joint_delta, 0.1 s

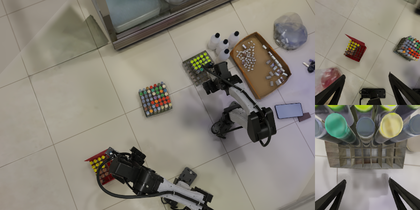R joints -32 62 28 -39 -2 -8, 179 -317 37, 28 -12 -95, -40 -92 0, 92. L joints 13 77 98 -83 6 12, 278 260 306, 47 0 -88, 0 -100 0, 92. Camera 179 174 1436, 11 -16 -98, -80 -60 0

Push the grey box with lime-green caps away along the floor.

R505539504527496499500
